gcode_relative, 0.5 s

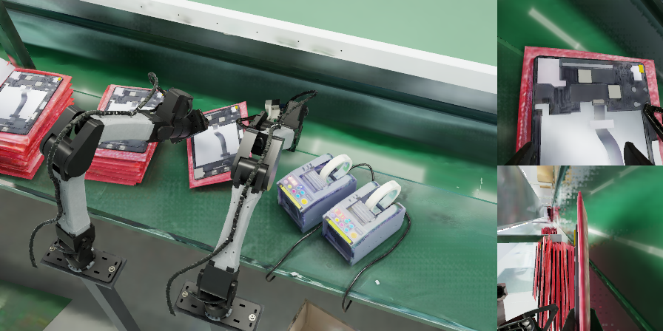R 544 -50 49, 21 95 -22, 4 -24 -97, 10. L 461 57 84, 69 -9 -72, 39 -79 47, 69. Camera -379 -421 1203, 55 21 -81, 33 -94 -1

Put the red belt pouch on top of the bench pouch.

T1 G91 G1 X-7.5 Y2.4 Z13.2 A4.7 B3.4 C-0.2 S0.0
T2 G91 G1 X-1.1 Y7.9 Z65.1 A-17.5 B-12.6 C-0.2 S68.7
